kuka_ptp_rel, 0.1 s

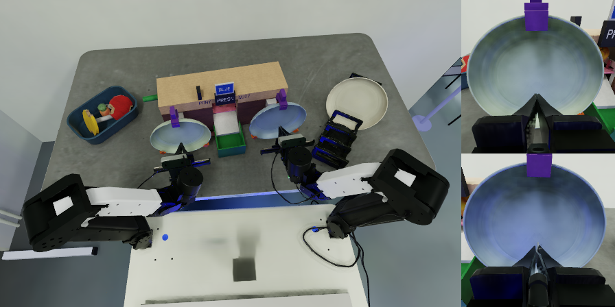R joints 46 78 11 56 37 6, 304 -149 119, 98 13 -17, 13 -99 1, 0. L joints -60 71 12 36 -66 -22, 257 173 119, 98 12 -17, 12 -99 0, 0. Camera -150 31 819, 47 -1 -88, -5 -100 -1

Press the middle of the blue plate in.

R: PTP_REL {A1 -1.95, A2 2.39, A3 1.72, A4 0.91, A5 -2.15, A6 -0.45}
